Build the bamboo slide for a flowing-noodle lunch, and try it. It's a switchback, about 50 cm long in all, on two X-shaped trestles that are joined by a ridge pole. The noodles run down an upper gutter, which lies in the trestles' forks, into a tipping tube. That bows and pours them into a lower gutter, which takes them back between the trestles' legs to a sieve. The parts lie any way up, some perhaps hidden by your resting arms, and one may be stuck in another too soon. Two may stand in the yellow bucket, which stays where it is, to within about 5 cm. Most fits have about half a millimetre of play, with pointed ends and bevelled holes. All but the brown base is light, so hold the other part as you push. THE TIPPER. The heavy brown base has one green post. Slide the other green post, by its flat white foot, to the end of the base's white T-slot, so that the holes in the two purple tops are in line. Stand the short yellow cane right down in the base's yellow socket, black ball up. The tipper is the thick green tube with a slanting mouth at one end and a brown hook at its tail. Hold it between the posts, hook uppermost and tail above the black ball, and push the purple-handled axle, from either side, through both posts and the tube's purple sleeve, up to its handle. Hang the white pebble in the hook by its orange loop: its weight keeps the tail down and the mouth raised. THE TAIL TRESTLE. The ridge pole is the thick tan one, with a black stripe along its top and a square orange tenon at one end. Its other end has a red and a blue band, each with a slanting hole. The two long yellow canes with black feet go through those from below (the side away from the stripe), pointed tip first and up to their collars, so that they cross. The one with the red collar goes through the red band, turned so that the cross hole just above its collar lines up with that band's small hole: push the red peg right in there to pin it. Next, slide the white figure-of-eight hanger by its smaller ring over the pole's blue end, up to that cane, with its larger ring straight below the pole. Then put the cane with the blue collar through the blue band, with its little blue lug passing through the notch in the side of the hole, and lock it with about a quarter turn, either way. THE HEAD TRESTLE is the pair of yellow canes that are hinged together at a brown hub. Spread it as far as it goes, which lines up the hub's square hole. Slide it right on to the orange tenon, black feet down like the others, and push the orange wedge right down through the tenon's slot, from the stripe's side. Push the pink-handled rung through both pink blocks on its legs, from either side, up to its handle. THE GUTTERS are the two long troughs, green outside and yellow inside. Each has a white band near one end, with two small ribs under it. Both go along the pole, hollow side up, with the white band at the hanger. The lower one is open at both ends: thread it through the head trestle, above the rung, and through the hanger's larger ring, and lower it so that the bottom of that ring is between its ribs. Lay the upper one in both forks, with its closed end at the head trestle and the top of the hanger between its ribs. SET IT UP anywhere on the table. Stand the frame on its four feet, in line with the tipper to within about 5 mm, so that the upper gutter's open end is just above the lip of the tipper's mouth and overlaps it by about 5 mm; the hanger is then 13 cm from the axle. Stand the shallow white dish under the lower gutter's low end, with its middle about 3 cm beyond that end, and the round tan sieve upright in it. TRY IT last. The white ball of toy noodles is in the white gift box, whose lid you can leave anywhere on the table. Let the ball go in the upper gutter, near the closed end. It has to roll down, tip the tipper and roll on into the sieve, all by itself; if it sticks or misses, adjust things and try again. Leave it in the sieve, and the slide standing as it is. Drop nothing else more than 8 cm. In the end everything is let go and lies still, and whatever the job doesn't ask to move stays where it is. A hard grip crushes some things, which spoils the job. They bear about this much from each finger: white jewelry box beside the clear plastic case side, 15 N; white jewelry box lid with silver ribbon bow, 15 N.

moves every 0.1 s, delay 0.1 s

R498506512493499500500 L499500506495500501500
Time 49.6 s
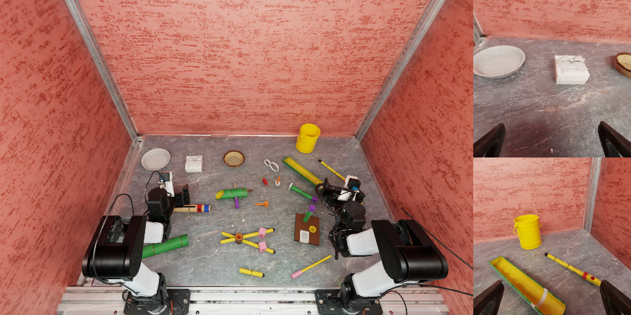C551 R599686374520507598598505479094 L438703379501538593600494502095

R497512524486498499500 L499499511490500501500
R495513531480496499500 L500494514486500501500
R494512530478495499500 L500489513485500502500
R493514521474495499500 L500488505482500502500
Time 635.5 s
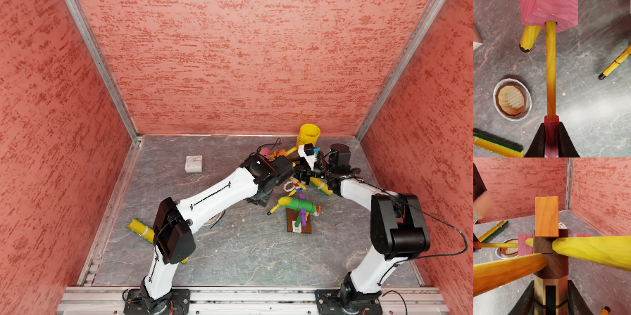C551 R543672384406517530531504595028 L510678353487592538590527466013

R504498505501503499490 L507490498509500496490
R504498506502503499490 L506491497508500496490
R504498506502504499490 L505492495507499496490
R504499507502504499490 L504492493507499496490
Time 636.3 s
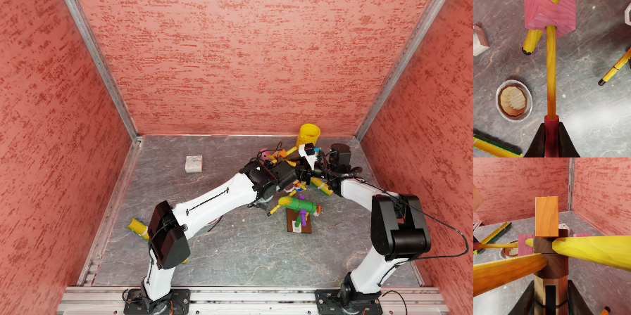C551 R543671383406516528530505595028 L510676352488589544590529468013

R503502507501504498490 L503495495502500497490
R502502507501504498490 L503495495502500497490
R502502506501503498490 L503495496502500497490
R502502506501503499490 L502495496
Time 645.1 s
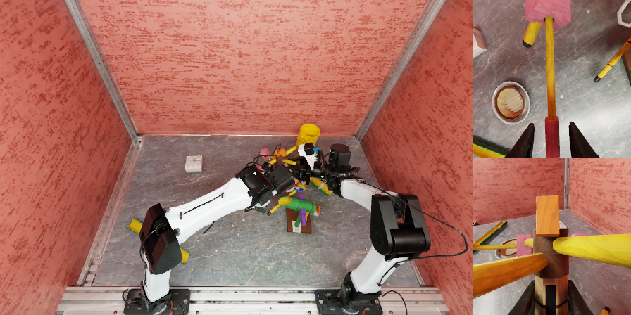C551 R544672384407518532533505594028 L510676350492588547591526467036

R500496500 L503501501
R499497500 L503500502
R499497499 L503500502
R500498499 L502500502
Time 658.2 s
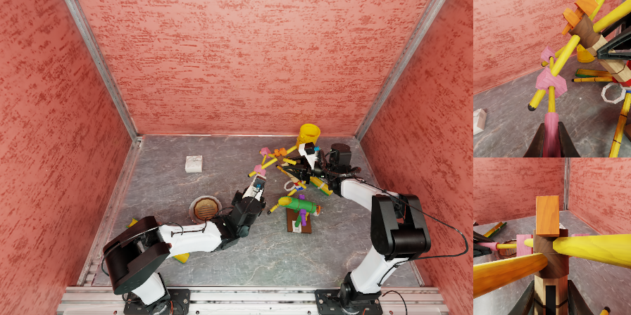C551 R544671384407517532533504594028 L515677365526523594592522469014

L502500504
L502500505
L502499505
L502499505
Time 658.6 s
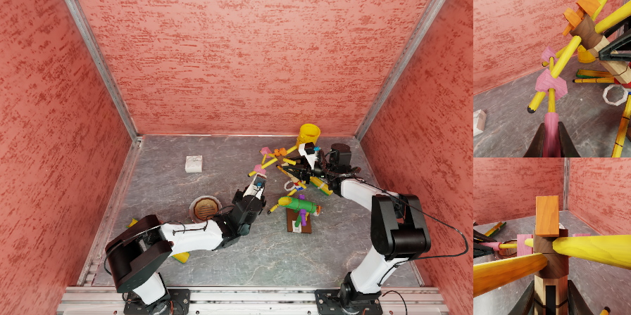C551 R544671384407517532533504594028 L516677367526524594592523469014

L503499506
L503499507
L503499507
R498500498 L501499505
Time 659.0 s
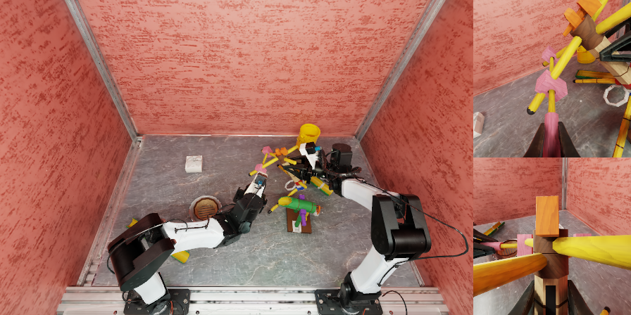C551 R545672385407517534535504594028 L517677368527524593592523468014

R497500497 L501499504
R497500497 L500499503
R497500497 L500499503
R497500497 L500500500500500500500
R497500497
R497500497
R497500497
R497500497 L500500500501501500500
R497500497 L499500500501502499500
R498500497 L499500501
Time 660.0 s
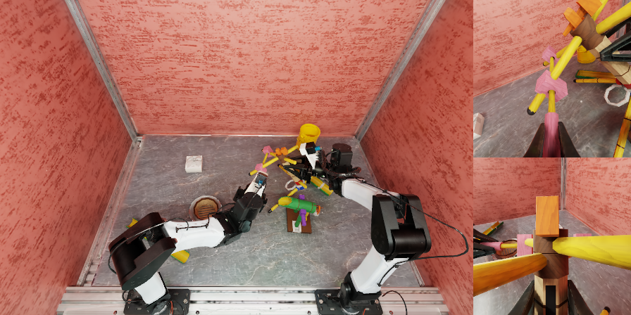C551 R545671385408517534535503594028 L517677369527524593592524468014

R498500498 L499500501502502499500
R499501498 L500501501
R503502502 L501503500
R505502504 L502503500
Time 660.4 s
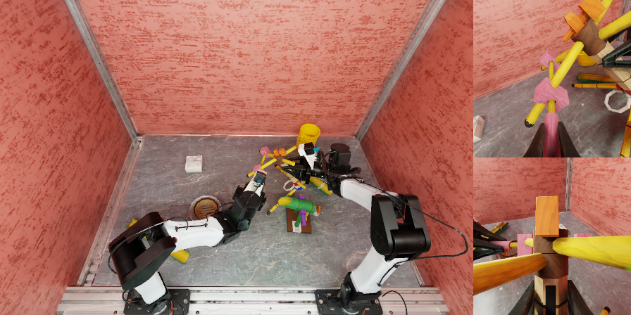C551 R543671384406516530531503595028 L516676370527521594592522468014

R505502504 L502504501
R505502504 L502504500
R505502504 L502504500
R503502503 L501504499
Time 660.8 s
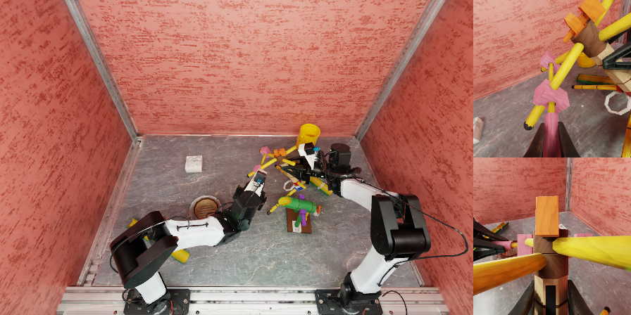C551 R543671384406516530531504595028 L517676370528521594592522468014

R502502503 L501504499
R502502503 L501504499
R502502502 L501504499
R502501502 L501503499
R501501502 L501503499
R501500502 L500502499
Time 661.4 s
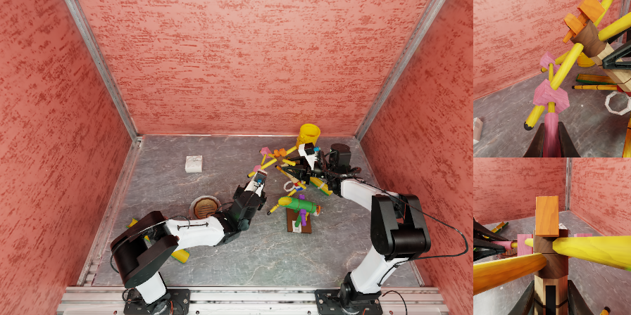C551 R543671384406517531532504595028 L517676370528521594592523467014

R501500502 L500502499
R501500502 L500502499
R501500502 L500502499
R501500502 L500502499
R501500502 L500502499
hold
L500502499
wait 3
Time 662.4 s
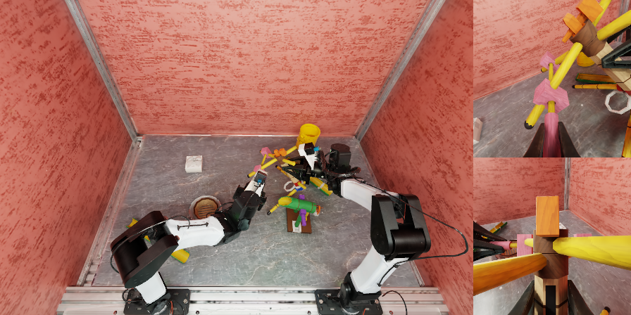C551 R544672384407517532533505594028 L517677370528521593592523467014

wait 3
L500500502
L500500504
L501500505
L503500507
L503500508
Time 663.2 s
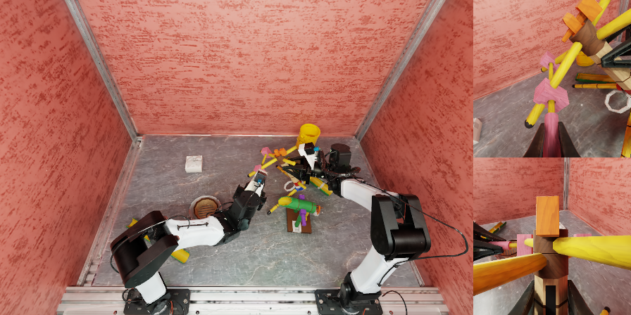C551 R544672384407517532533504594028 L517677370529522593591523466014

L504500509
R498499498 L504500509499499500500
R497499498 L503500510
R498499498 L504499510
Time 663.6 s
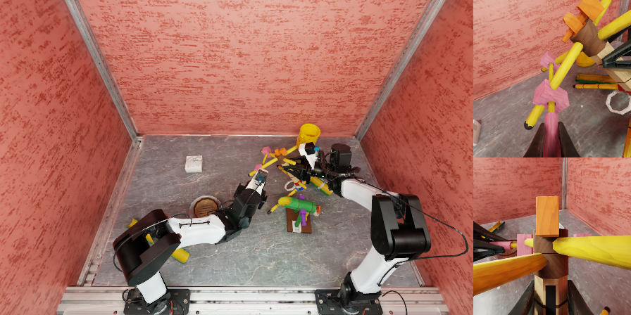C551 R544672385407518533534504594028 L518677372529522593591523466014

R498499498 L504499509
R499499498 L503499508
R499499498 L502499506
R499499499 L502499504
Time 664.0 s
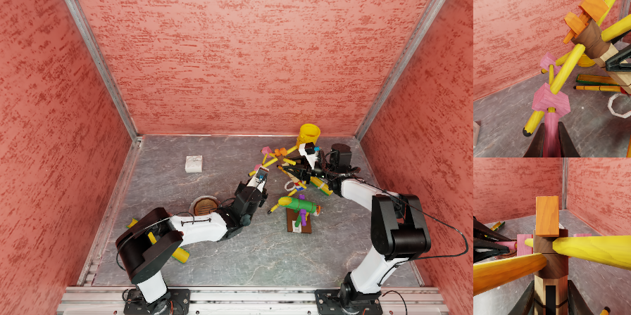C551 R544672385407518533534504594028 L518677374529522593591523466014

R499499499 L502499504
L501499504
L501500503
hold
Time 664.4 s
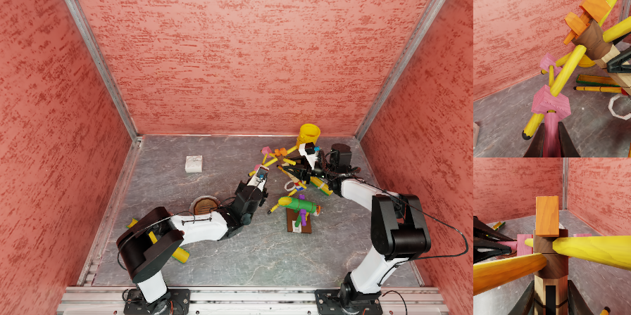C551 R544672385407517533534504594028 L519677374529523593591523466014

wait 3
L501500501
L501500503
L502500504501500500500
L502500504
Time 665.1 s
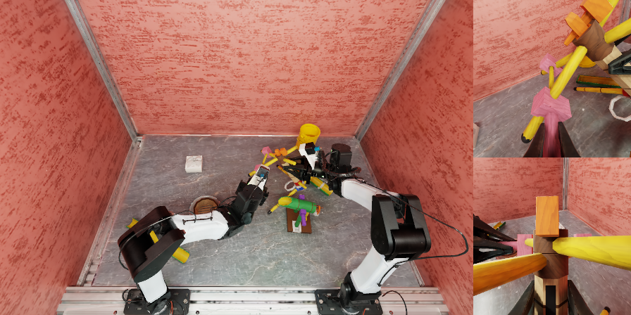C551 R544672385407517533534504594028 L519677375528522593591523467014

L501500503
R498500499 L500500502
R498499499
R498499499
R498499499
R498500499
R498499499
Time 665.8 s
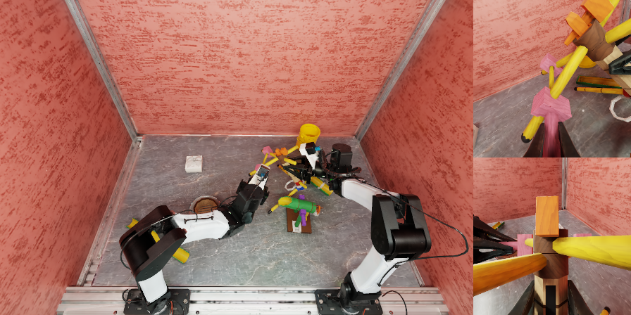C551 R545672385407517533534504594028 L519677376528522593591523467014

R498500498 L500500500
R498499498
R498499498
R498500498 L499500499
R498500498 L499499498
R498500498 L499499498
R498500498 L499500499500500500522
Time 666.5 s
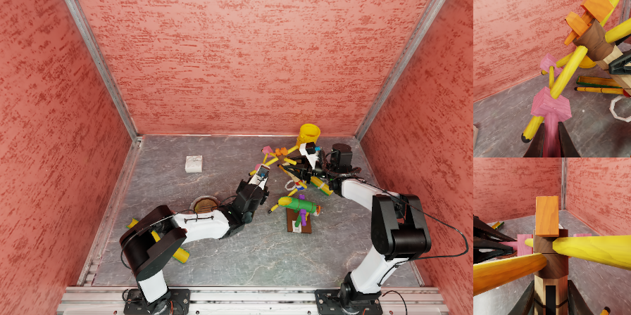C551 R545672385407517534535504594028 L519677376528522593591523467014

R499500498 L499499499500500500522
R501500501 L498499499500500500513
R504501502 L496498500
R504501502 L496498500
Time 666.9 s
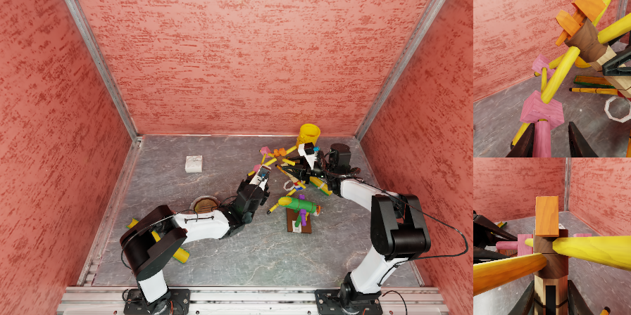C551 R543671384407517531532503595028 L520677375530523593591523465035

R504501502 L496498500
R504501502 L496498500
R504501502 L496498500
R503501501 L496498500
R502501501 L496498500
R502501501 L496498500
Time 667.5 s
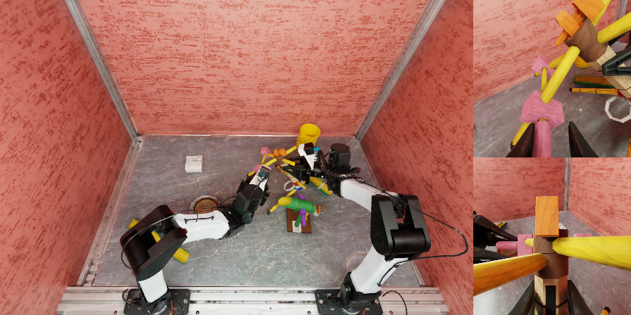C551 R543671384407517531532504595028 L520678375531523592591523464035

R502500501 L497497500
R502500501 L497497501
R502500501 L498497501
L498497501
L498497501
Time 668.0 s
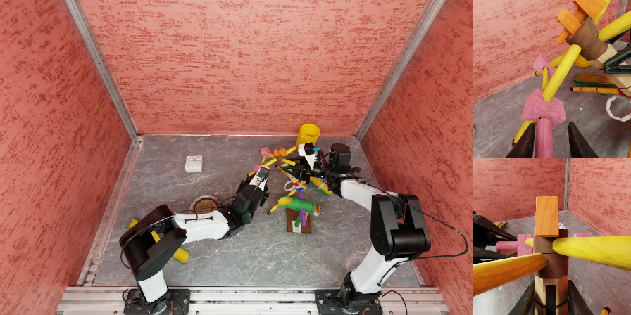C551 R543672384407517531533504594028 L520678375530523593591523465035

L499497501
L500498501
hold
hold
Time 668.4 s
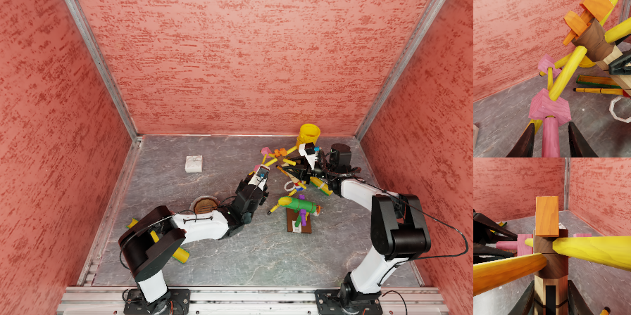C551 R544672384407517532533504594028 L519677375529522593591523466035

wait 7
L500498491
L499496484
L497496479
L498497481
L500499481
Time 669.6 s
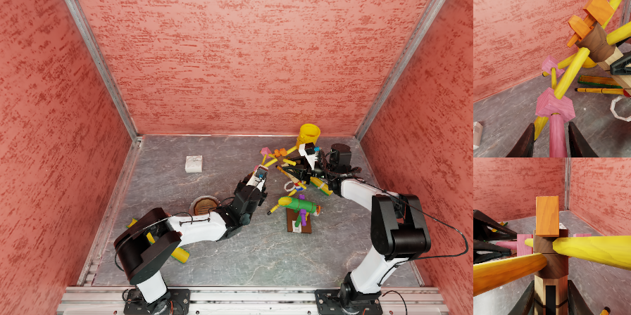C551 R544672384406517531532505595028 L517675373528522594592524467035

L500502483
L499504483
L499502483
L500501483
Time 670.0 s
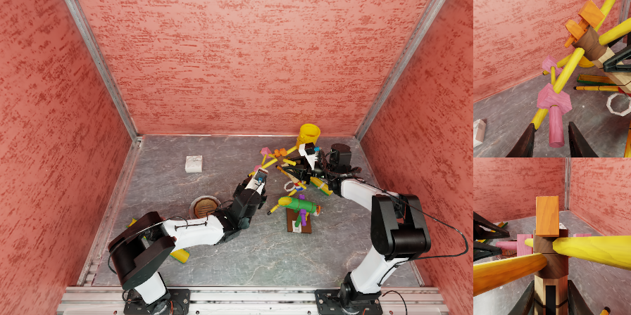C551 R544672384406517531532505595028 L517674370528521594591524467035

L500501483
L500502484
L500504488
L501505490
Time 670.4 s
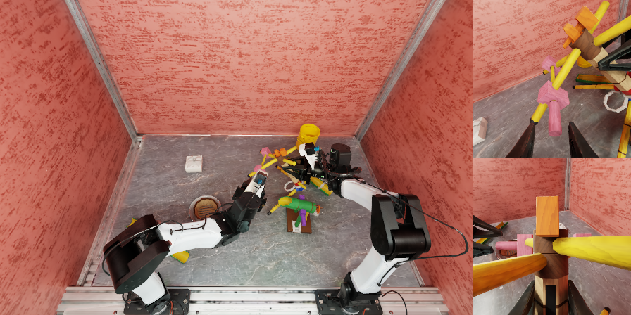C551 R544672384406517531532505595028 L516673368528521594591524467035

L502505492
L502505492
L502505492
L502504492
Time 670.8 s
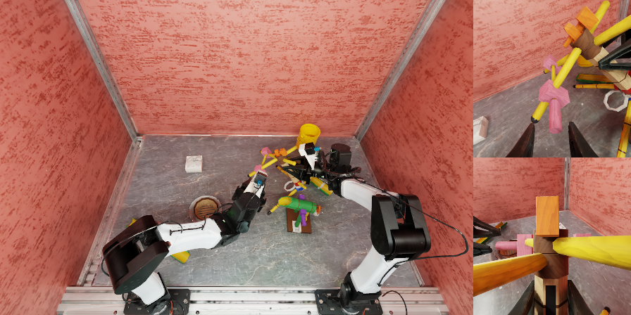C551 R544672384407517532533504594028 L516673367528521594591524468035

L502503493
L501501496
hold
hold
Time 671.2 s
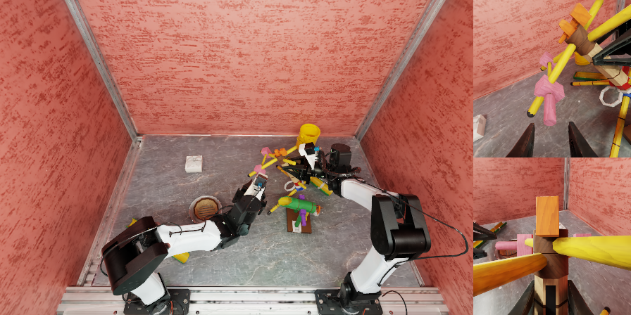C551 R544672384407517532533504594028 L516674365529522593591524466035

hold
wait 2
L496503493498502505507
L492507486497503510507
L487511480495505515511
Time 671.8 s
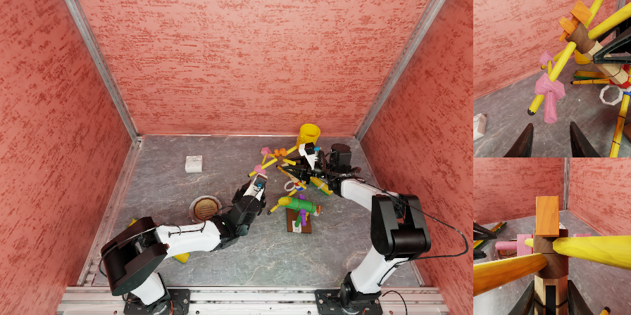C551 R544672384407517532533504594028 L515675364529523593591525466039

L484515477494506519508
L480520475493507523513
L478525472492508526509
L476528471491509528510
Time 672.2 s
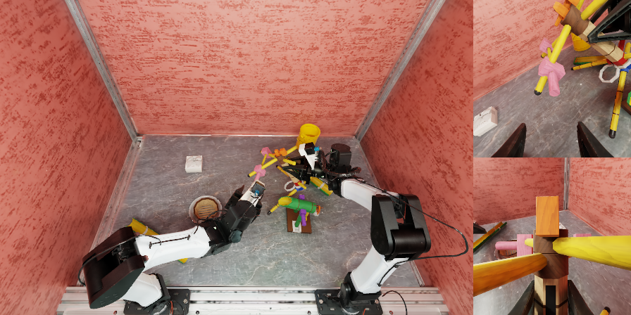C551 R544672384407517532533504594028 L510676357529531591585535461054

L475530471491510529506
L475532474491510529505
L476533475490510529500
L479534478490511528500
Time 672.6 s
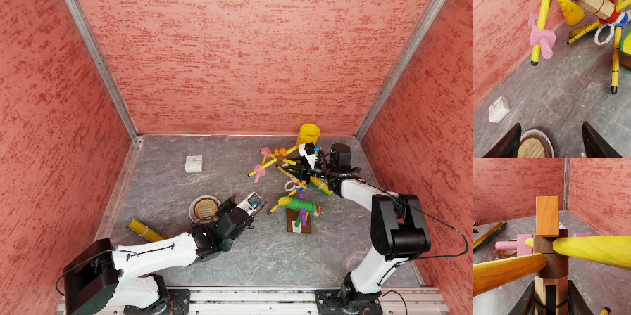C551 R544672384407517532533504594028 L502681349527544586572551452062

L481533479490511528500
L481533482490511527500
L482532483489511527500
L481530484489512526500
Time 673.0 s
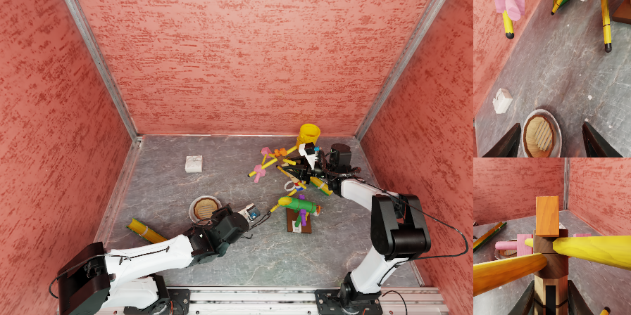C551 R544672384407517532533504594028 L496689343521558579550563441063

L481528484489512526500
L481525483489512525500
L481524482488512524500
L480522482488512524500
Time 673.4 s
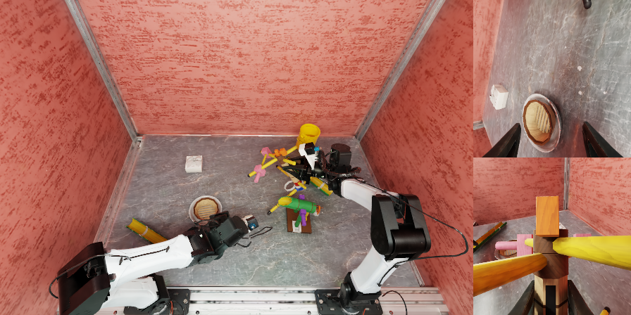C551 R544672384407517532533504594028 L491695339515568572532566432063

L480521482487512524500
L479519481487513524500
L479517481486513523500
L478515481485513523500
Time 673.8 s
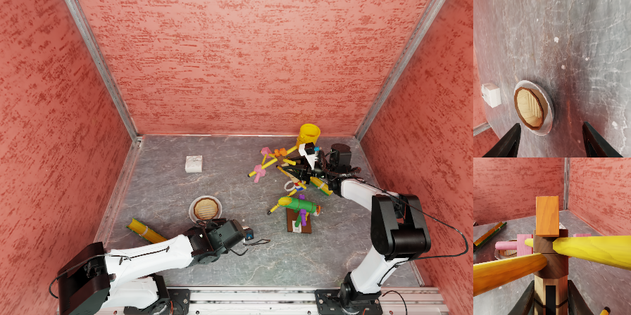C551 R544672384407517532533504594028 L484701334506577564510563423063

L477513480485513523500
L476512479484512523500
L474511478483512523500
L473510477483512523500
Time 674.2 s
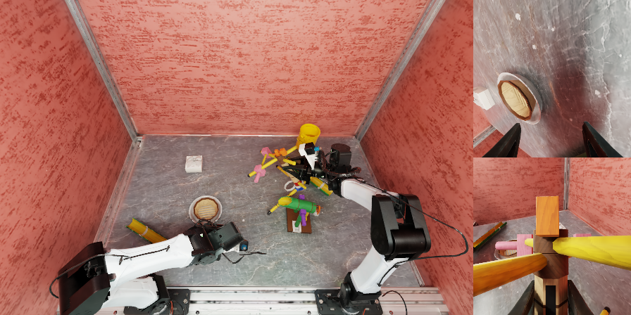C551 R544672384407517532533504594028 L478704329497584554489553416063

L472508477482512522500
L471506476482512522500
L470504476481512522500
L471501476481511521500
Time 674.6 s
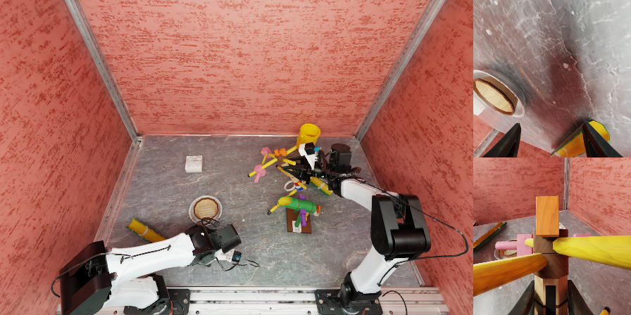C551 R544672384407517532533504594028 L471706323486589544471538412063

L473500478482510519500
L476499480484508517500
L482499485487505513500
L485498487488504511500
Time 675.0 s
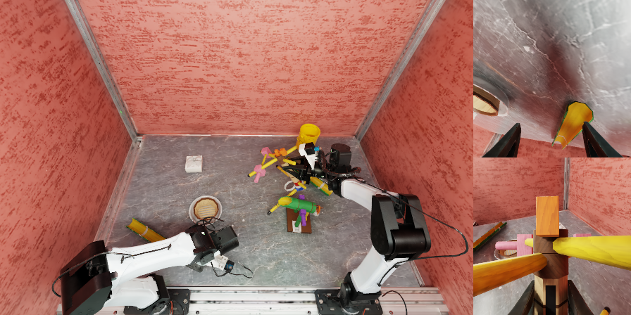C551 R544672384407517532533504594028 L465706318477591535458523412063

L487497488489504510500
L487497488490504510500
L486497488490503510500
L486497488490503510500
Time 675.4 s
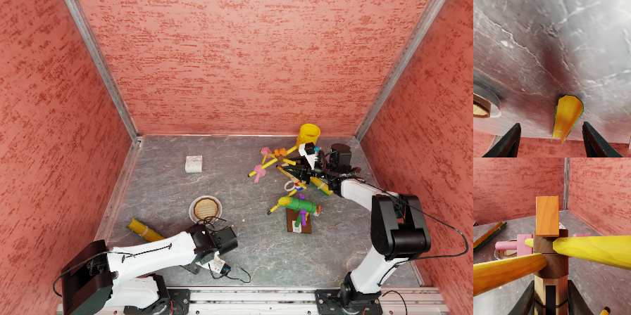C551 R544672384407517532533504594028 L462706316472591530454515413063

L487496488489503510500
L489496489490503509500
L491497491491502507500
L492497493493501506500
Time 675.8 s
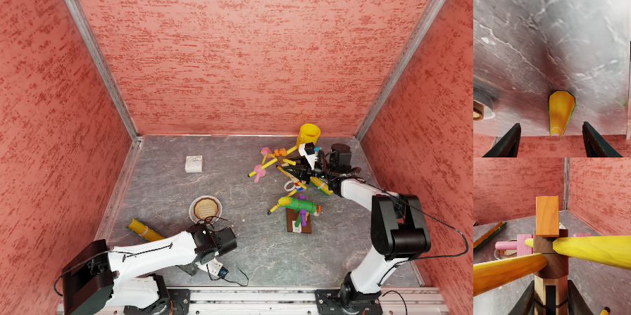C551 R544672384407517532533504594028 L460706314469591527451509413063

L493498493494501505500
L494498494494500505500
L494498494494500505500
L494498494494500505500
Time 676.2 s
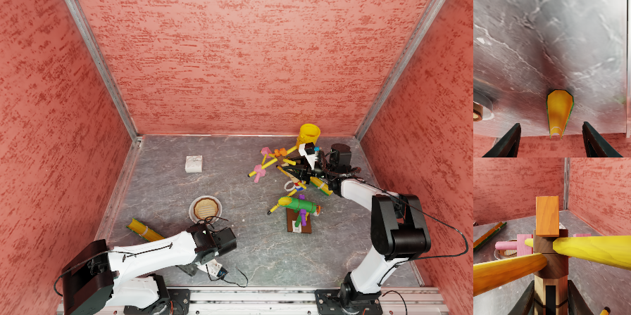C551 R544672384407517532533504594028 L460706314468591527450508414063

L495498495495500504500
L496498497497500503500
L498499498
hold
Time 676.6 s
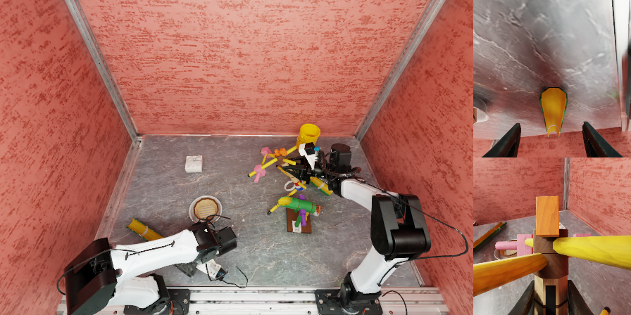C551 R544672384407517532533504594028 L458705313465591523450502413063

hold
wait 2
L498509502
L494518504
L494517504
